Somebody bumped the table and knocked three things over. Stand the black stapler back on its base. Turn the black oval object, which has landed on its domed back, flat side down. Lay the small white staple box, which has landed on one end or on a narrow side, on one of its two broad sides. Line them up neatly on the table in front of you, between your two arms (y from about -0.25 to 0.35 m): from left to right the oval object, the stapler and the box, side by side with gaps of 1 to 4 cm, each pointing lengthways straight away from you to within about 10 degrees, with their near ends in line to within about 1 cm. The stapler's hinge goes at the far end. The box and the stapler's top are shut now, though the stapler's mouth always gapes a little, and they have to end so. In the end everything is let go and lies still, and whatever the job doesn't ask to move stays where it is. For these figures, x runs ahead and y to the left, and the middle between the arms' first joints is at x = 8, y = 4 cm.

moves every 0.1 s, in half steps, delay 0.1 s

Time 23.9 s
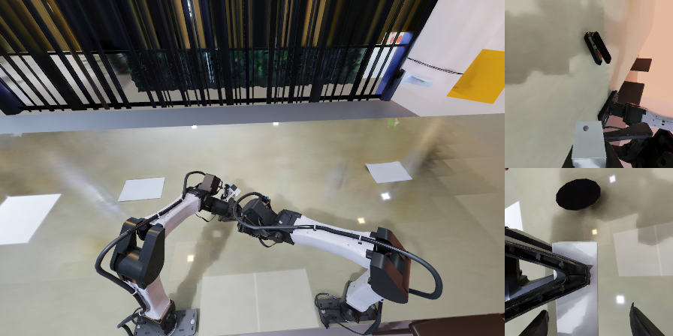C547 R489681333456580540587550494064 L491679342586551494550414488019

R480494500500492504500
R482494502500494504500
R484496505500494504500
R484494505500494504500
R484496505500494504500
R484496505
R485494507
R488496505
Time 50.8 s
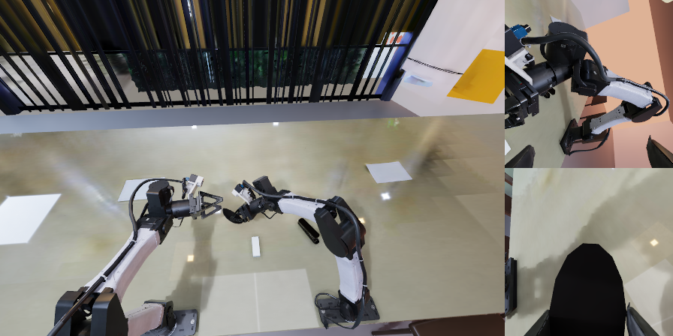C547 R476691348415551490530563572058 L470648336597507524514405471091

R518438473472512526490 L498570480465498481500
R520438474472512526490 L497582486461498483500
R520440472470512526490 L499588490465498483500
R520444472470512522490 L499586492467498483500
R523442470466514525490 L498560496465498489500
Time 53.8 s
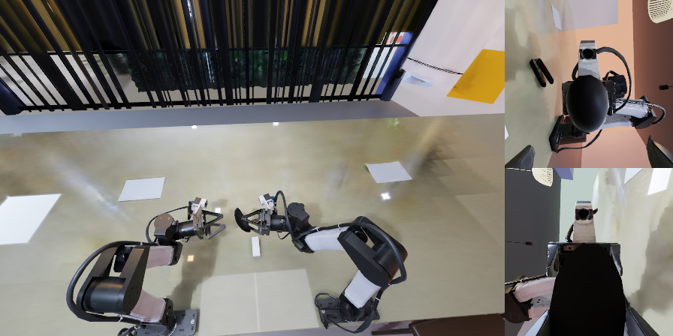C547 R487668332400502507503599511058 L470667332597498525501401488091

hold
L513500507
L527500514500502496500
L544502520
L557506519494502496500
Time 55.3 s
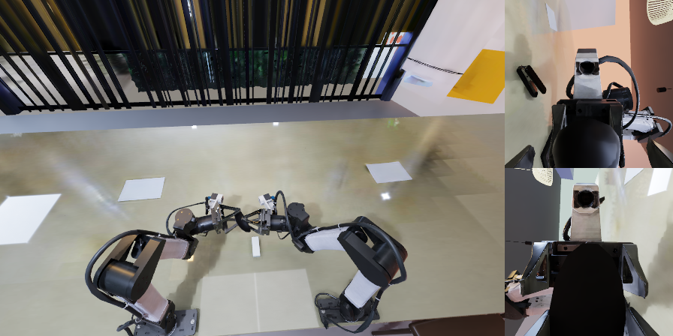C547 R487668332400502507503599512058 L486667338597495525498401489091

L506510499
L502510496498500502500
L501512494
L501512492
L501508492
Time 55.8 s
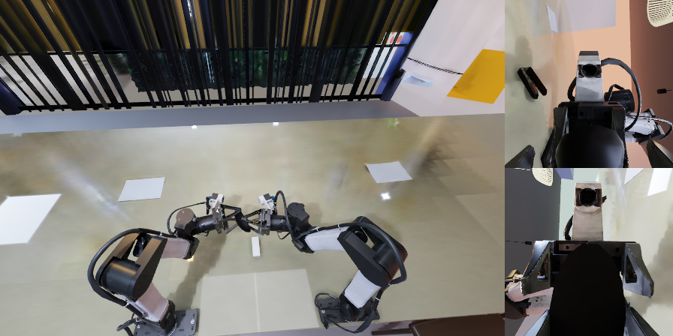C547 R487668332400502507503599512058 L486667338596495526498401489091

L501508492
L503508492
L503508490
L503508490
L501508492
L501508492
L501506492
L501504494
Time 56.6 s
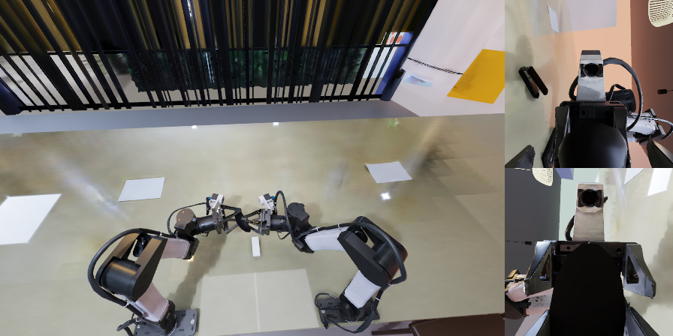C547 R487668332400502507503599512058 L486668338597496526499401490091

L500502496
hold
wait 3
L502498498500500500493
L502498498500500500493
L502498498500500500486
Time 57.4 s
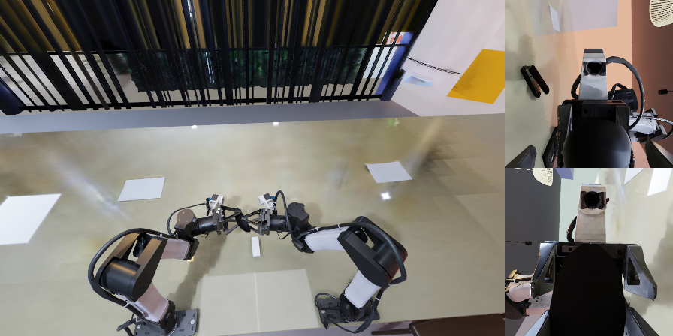C547 R487668332400502507503599512058 L486669337597496526499401490085

L500498500500500500486
L500498500500498500486
L500496500502498500486
L500496500502500500486
L500500502500500500486
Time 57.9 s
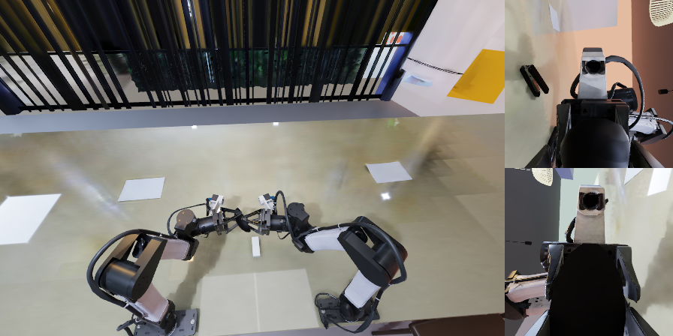C547 R487668332400503507503599511058 L486668337597496526499401489058

L500504502498500500486
L500504502498500500486
L500504502498500500493
L500504502498500500493
L500504502498500500493
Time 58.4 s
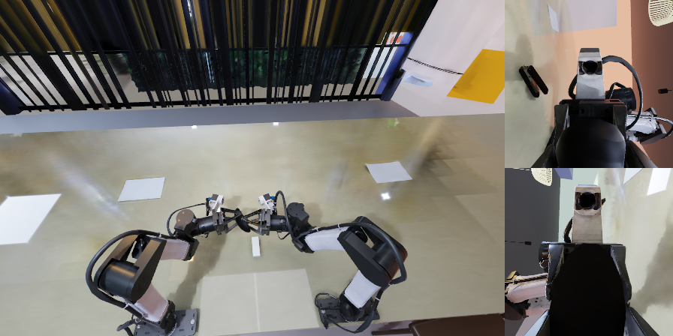C547 R487668332400503507503599511058 L486668337597496526499401489056

L500504502
L500504502
L500504502
L500504502
L500504502
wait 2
R500498500500500502524
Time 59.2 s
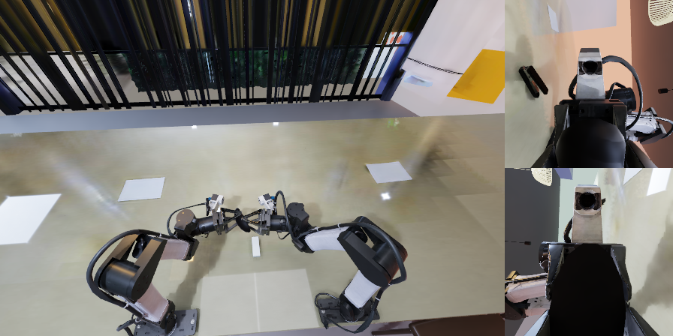C547 R487668332400503507504599511058 L486668337596496526499401489056

R500498500500500502524
R500502500498500500514
R502510498 L500494500
R502510498 L500494500
R502510498 L500494500
R520510498 L500494498
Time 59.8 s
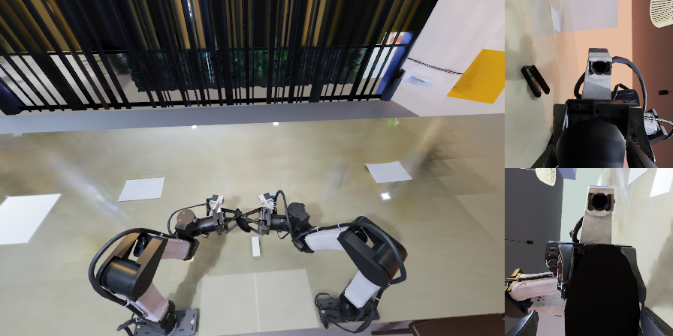C547 R487667332400501507502599513080 L486669337596497526499400490056

R538510497 L500494498
R563512491499498494500 L498498498502500504490
R585512489499496490500 L496502498499502508490
R590508486503494490500 L494494497503502508490
R575512488508488481500 L490492497508504519490
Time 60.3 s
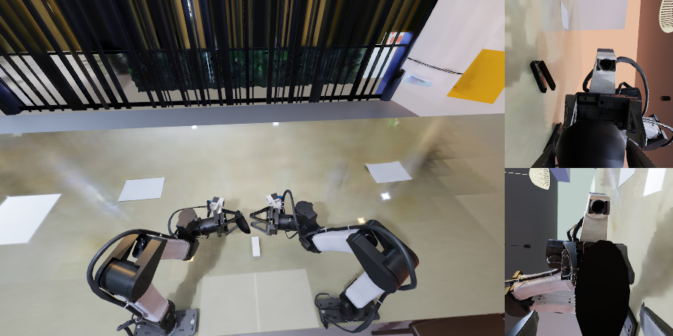C547 R498668334401506509506599508080 L486673337596503526503400500056

R563522491511482467500 L486498495507508531490
R552514498521476464500 L482492498517512536490
R547486512539472471500 L481478506529516537490
R545482518546470474500 L481480510533518537490
R544490522549470472500 L481486512533518537490
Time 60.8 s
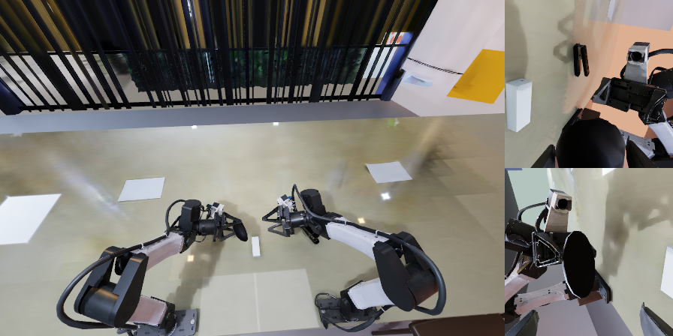C547 R510676333407537496537593496080 L483682333593534515531407521056

R544502528547468470500 L480492518531516539490
R545520534541470465500 L480500522527516540490
R549530538539472461500 L480508526521516542490
R551532538536474459500 L480522524514516543490
R555536537532474457500 L480528520510514543490
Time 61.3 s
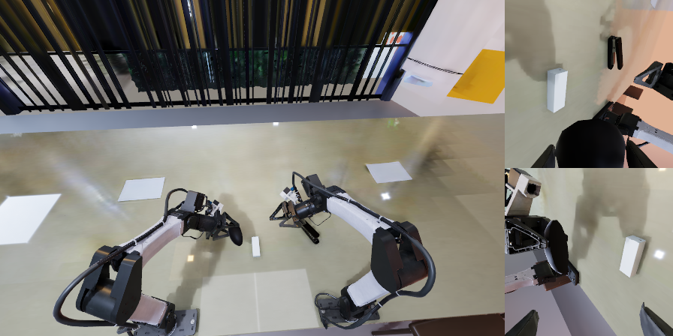C547 R519677336420559487557581514080 L478684332580559506557420519056

R557540537526476454500 L482528519506516545490
R559542535520476452500 L483528517504516545490
R561542533518478451500 L483532517502514544490
R564542532516478449500 L481534514500514546490
R566542532514478449500 L479534512496514546490
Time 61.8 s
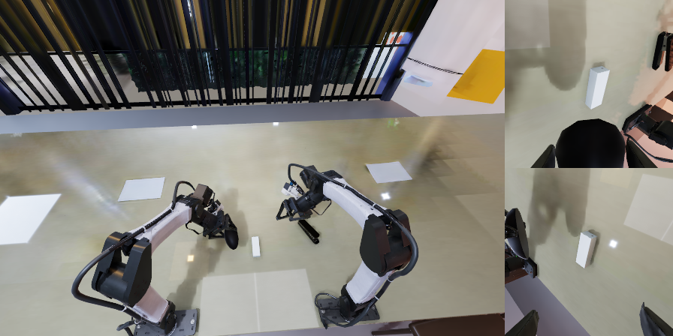C547 R528682341443581484575559530080 L475691331559580494580443518056

R568542530510480449500 L479534514496514546490
R568542528509480447500 L477534514496512546490
R566540526509480447500 L477534514494512548490
R566538528509480447500 L477534512494512548490
R568538526507478446500 L477536514492512547490
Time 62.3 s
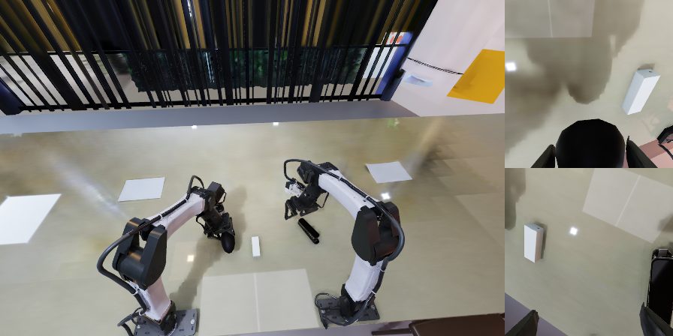C547 R540687347473595484586531540080 L471698330531593482594471515056

R566538524505478446500 L475534512492510547490
R549530514503482460500 L483524515497506534490
R539524511503486468500 L487528515502504524490
R530516507500488474500 L491528513503502516490
R526516506498490478500 L495532512501500514490
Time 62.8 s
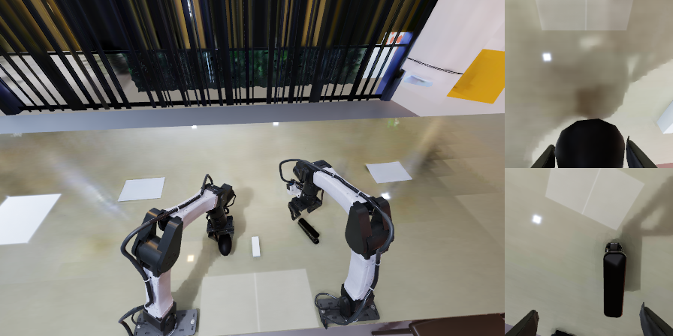C547 R548691350496599486587510548080 L468704330511596475599491511056

R522518504498490482500 L495532508499500512490
R520516504497492484500 L497528508499500510490
R516514501497492486500 L497524506499500508490
R514514501497492486500 L499524506499500508490
R514514501497492488500 L500524504499502506490
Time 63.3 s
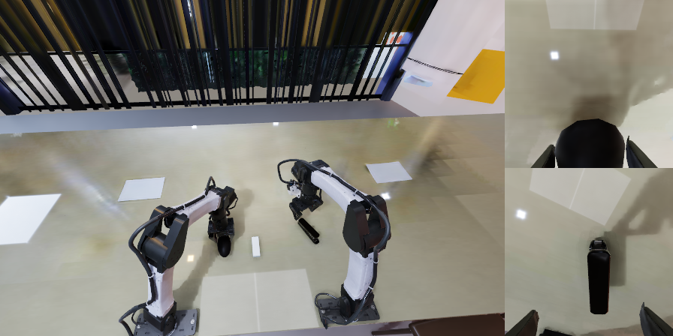C547 R551692351504599487587503550080 L467708330506596474599496511056

R514514501497492488500 L500526504499502508490
R512514499497494490500 L498520504499500506490
R508512499497494492500 L498516502
R506512499497494494500 L500512502
R504512496494494496500 L498510502
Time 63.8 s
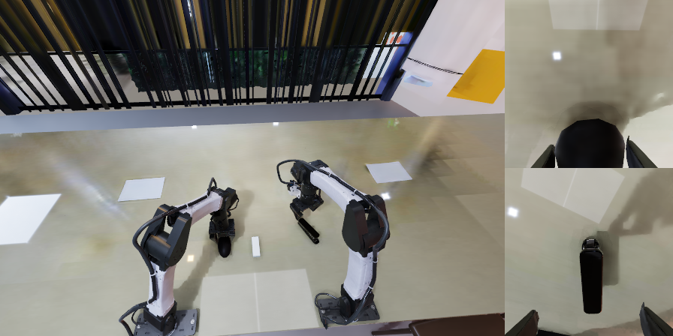C547 R552693351508599488586499551080 L467710331505596474599498511056

R504512496494496496500 L498510500
R502510496496496496500 L498510500
R502504498 L500510500
L500506500
L500504500
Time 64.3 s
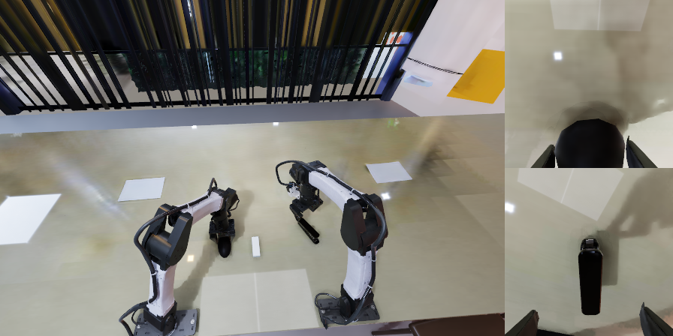C547 R553694351510599487585498553080 L467711331503596473599499511056

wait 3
L506502501
L508506499
L512508497
L512508497
L508512497
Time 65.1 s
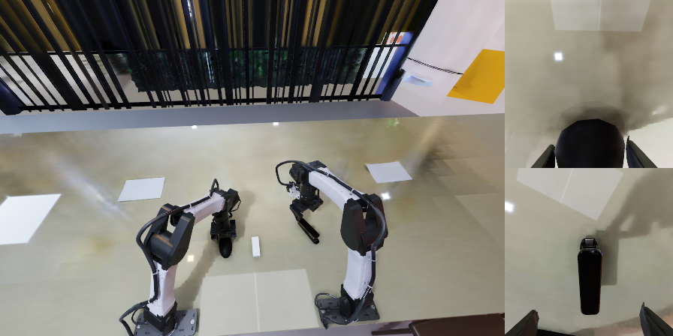C547 R553694351511599486585498553080 L469713331503597474599500511056

L504514498
L502512498
L499508494
L499504494
L499502494
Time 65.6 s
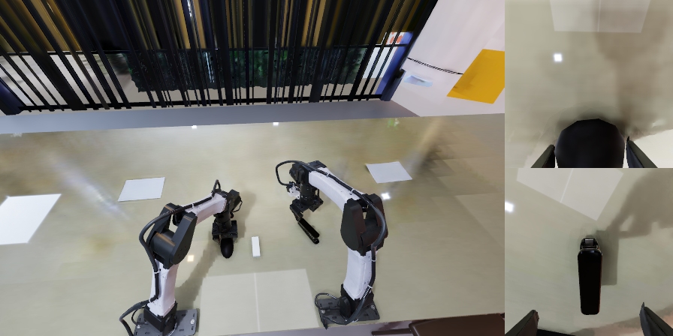C547 R553694351511599486585498553080 L469714331503597475599500511056

L499502494
L499502494
L499502494
L499502494
L499502494
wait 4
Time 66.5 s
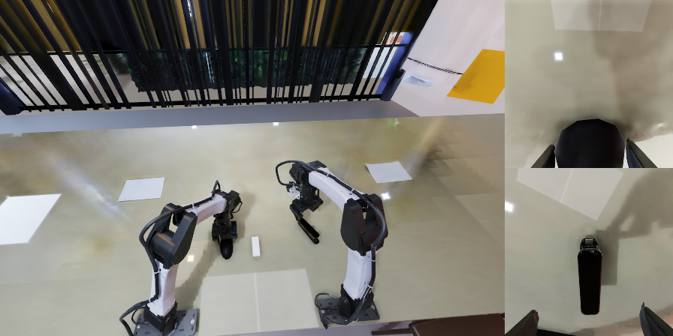C547 R553694351511599486585498553080 L469715331503596474599500511056

R502514496498500502492 L500500500500500500525
R505528492497500506492 L500500500502500500525
R507552491497500506490 L501478516504498498516
R505562492499498506494 L501458530508496497500
R505542492 L503458534510496495500
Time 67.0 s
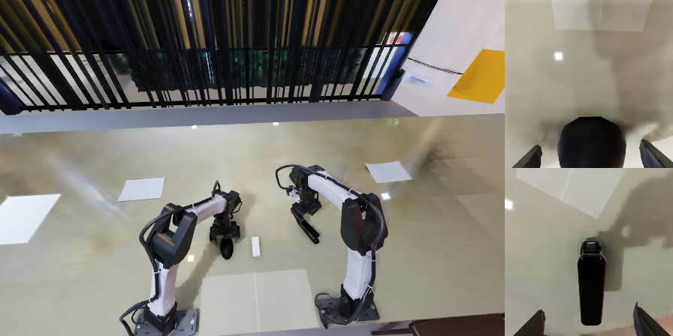C547 R554702349511598485584499554067 L469714330502596473599501511079

R503532494 L507446539510498495500
R500530498 L501440534508498495500
R500530498 L501436538510498495500
R502528498 L499442534510498495500
R500524500 L499448532510498495500
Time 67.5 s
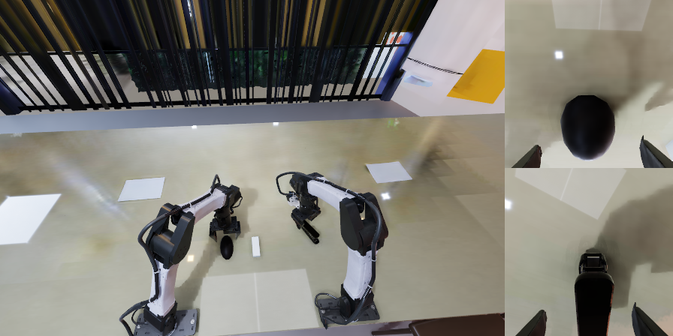C547 R554708348511598485584499554067 L470707333503596473599501512079

R500522500 L499452530511500493500
R500516500 L500460528511500493500
R500512500 L498470520508500495500
R498508502 L499478512506502497500
R498508502 L499478512506502497500
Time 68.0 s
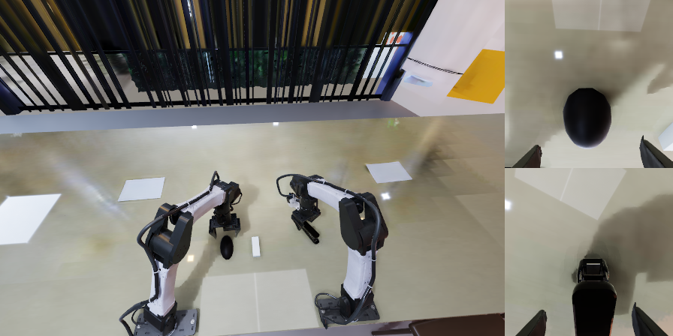C547 R555710348511598485584499554067 L470704334503596473599501512079

R498508504 L499482508504502496500
R498508504 L500486502
R498506500 L500486504504504496500
L498486504
L498486504
L498486504
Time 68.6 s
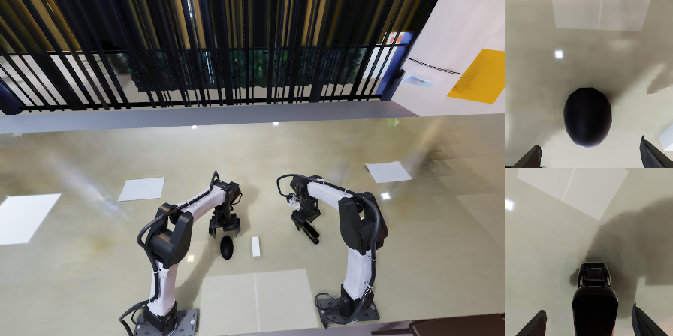C547 R554711348509598485584501554067 L470704334503596473599501512079

L498486504
L497486506
L498486504
L500486504
L500488502
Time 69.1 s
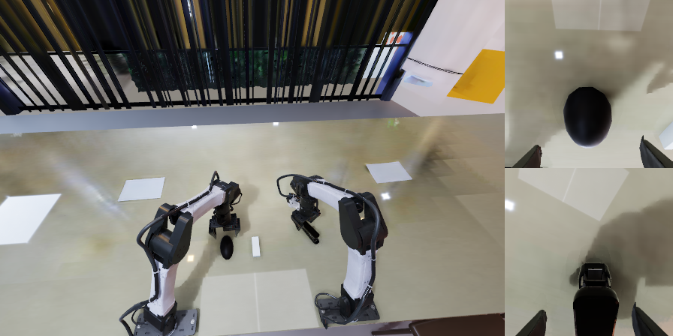C547 R554711348509598485584501554067 L470704334503597474599500511079

L498494502
hold
hold
hold
R506500504500502500492
R511500507500502500492
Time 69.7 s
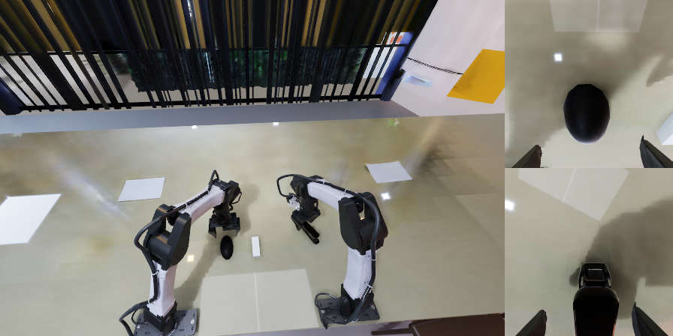C547 R554711348509598485584501554063 L470703334504597475599499510079

R510500505500502500483
R504498504502500500483
R500498502502498500483
R498498502502498500483
R496496500500498500483
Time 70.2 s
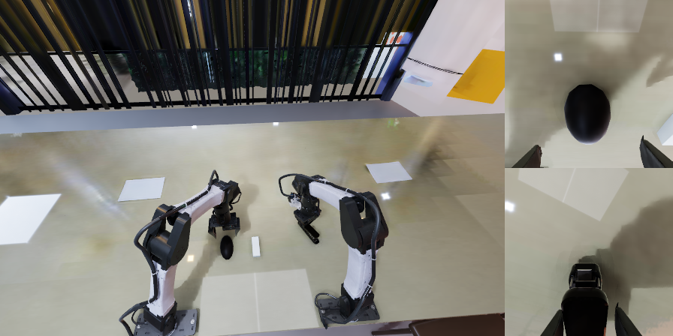C547 R556711348508598485585501553032 L469703334504597475599499510079

R494496499500498500483
R494496499500498500483
R494496501502498500492
R496496502502498500492
R496496500500498500492
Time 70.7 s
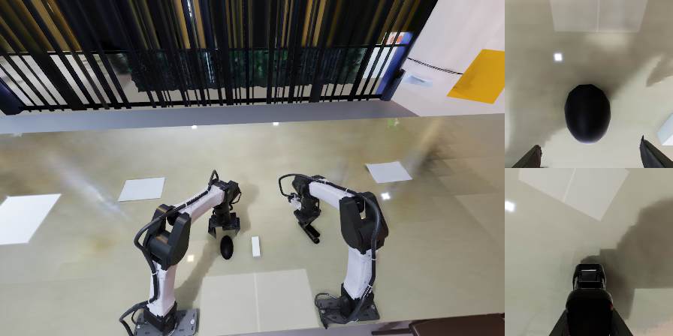C547 R556711348508598485585501553029 L469703334504597475599499510079

R493480509504498500490
R490466521510498503490
R490450523510500503490
R492436521510500503490
R495432514508500503490
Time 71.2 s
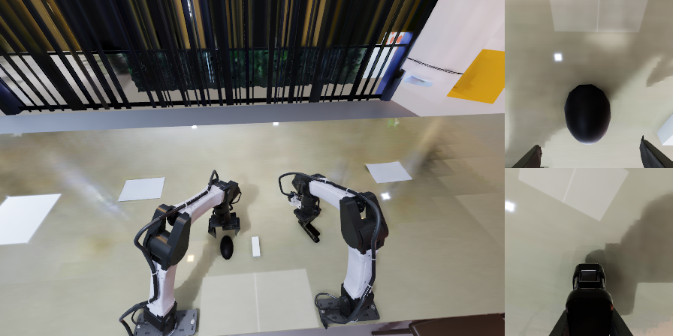C547 R556708349508598484585501553030 L469703334504597475599499510079

R495432510508500501490
R495448508508500503490
R497462508510500503490
R495468508510500503490
R495468508510500503490
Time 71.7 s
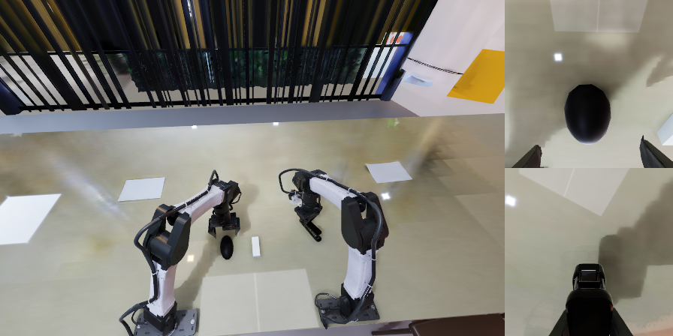C547 R556705348509598481585502553029 L469703334504597475599499510079

R495468508510500503490
R497468508510500503490
R495468508510500503490
R497472508508500503490
R497480508506500501490
R497490508
R498496504
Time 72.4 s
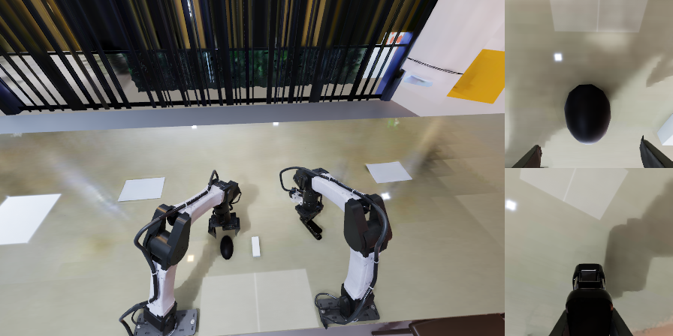C547 R556701349508599485585501553029 L469703334504597475599499510079

hold
hold
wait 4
R499472508504500502490 L502494498501498494488
R496444518508502503490 L502490496503496488488
R479428514507506517490 L506476495510492475494
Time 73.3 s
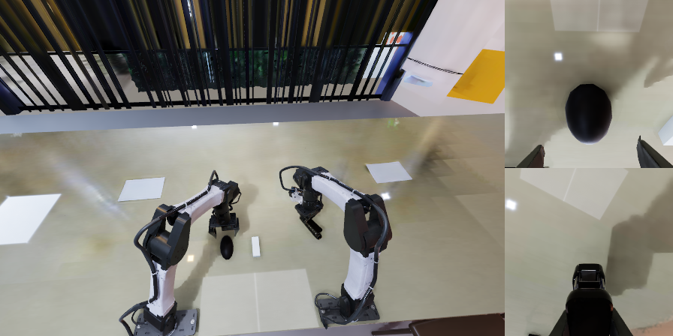C547 R555697349508599485584501553029 L468703333504596474599499511068

R463428505504510528490 L515462491516490459500
R449454488493514538490 L519452488516490451500
R438476479486516545490 L521452484513492447500
R430492474480518548490 L524456482511492447500
R426492470478518550490 L526458480511494445500
